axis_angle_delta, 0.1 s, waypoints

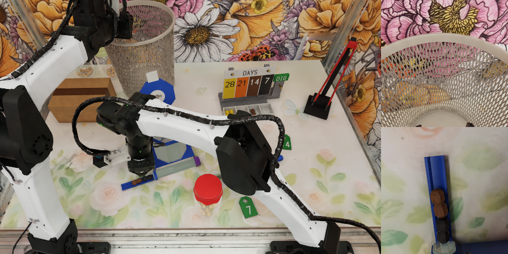R 217 138 80, -4 15 -99, 97 24 -1, 34. L 582 183 319, 92 -19 -34, -21 -98 0, 35. Camera -123 -23 721, 60 3 -80, 0 -100 -3

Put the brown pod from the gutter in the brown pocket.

right position: -0.6 2.0 -0.1; rotation: 0.26 -0.02 0.97 5.8; gripper: 3.3
left position: 0.0 0.0 0.0; rotation: -0.30 0.95 -0.06 0.1; gripper: 3.5
